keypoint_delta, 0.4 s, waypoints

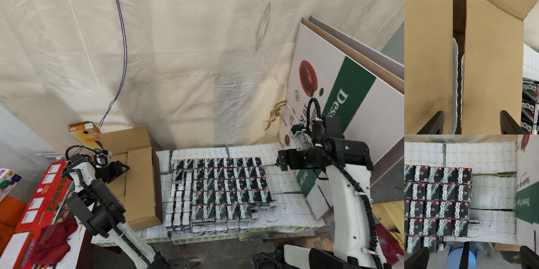R 313 539 344, -4 88 48, 100 0 7, 94. L -410 747 430, 37 76 54, 81 -54 21, 59. Camera 916, -2 75 66, 100 2 0

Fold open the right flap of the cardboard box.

L505488493510489501506499503
